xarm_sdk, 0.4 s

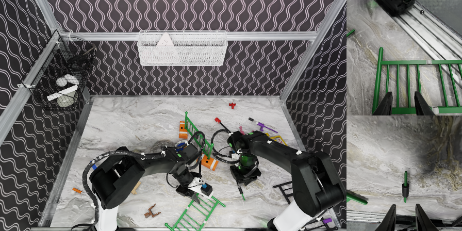R 196 -221 52, -25 -5 -97, 21 -98 0, 28. L 141 -42 50, -45 -55 -71, -78 63 0, 33. Camera -125 56 891, 63 1 -78, 0 -100 -1
right.set_servo_cartesian([196.3, -220.6, 51.6, -179.9, 14.6, 12.4])
right.set_gripper_position(253)
left.set_servo_cartesian([140.7, -42.1, 50.0, 180.0, -45.1, -128.9])
left.set_gripper_position(299)

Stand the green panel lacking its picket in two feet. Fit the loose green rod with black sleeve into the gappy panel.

right.set_servo_cartesian([191.6, -221.5, 20.1, -179.9, 13.9, 12.4])
right.set_gripper_position(247)
left.set_servo_cartesian([134.3, -55.4, 34.8, 181.4, -44.8, -129.0])
left.set_gripper_position(295)
